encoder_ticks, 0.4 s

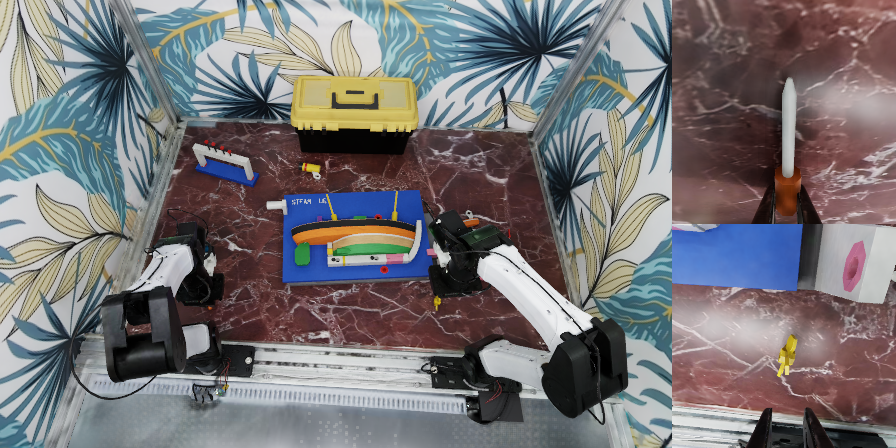R joints 26 67 49 -70 1 17, 161 -227 100, 2 1 -100, 16 -99 0, 19. L joints 12 69 31 -57 0 5, 130 332 17, -11 -1 -99, 10 -99 0, 13. Camera -179 10 979, 50 2 -87, 5 -100 1
2348,2806,2609,1251,2060,2240,19,2183,2835,2396,1405,2044,2108,13

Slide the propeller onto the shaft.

2345,2832,2530,1348,2056,2237,20,2183,2835,2396,1405,2044,2108,0
